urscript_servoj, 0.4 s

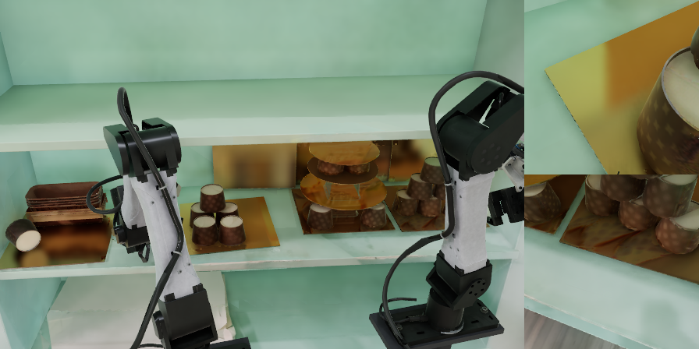R joints -87 80 53 -72 -51 -100, 142 -411 141, 77 14 -62, 17 -98 -1, 91. L joints 14 117 42 37 45 30, 431 214 12, 71 -55 -44, -61 -79 -2, 0. Camera -571 253 680, 85 -21 -48, -24 -97 0
servoj([-1.5118, 1.3998, 0.9253, -1.2621, -0.8910, -1.7522]) # right
rq_move(2) # right
servoj([0.2390, 2.0358, 0.7246, 0.6472, 0.7857, 0.5163]) # left
rq_move(255) # left

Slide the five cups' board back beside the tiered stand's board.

rq_move(0) # right
servoj([0.1996, 2.0792, 0.7734, 0.6563, 0.7783, 0.4757]) # left
